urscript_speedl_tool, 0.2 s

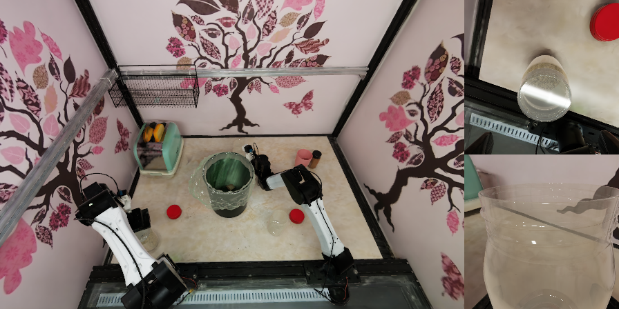R 40 832 703, -61 11 79, 79 -2 61, 74. L -347 691 245, -8 99 13, 93 3 37, 90. Camera 881, 0 76 65, 100 0 0

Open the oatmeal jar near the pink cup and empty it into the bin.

speedl(in_tool([-0.026, 0.000, 0.002, -0.03, 0.01, 0.00]), a=5) # right
rq_move(162) # right
speedl(in_tool([-0.002, 0.001, -0.002, 0.00, 0.00, 0.00]), a=5) # left
rq_move(1) # left
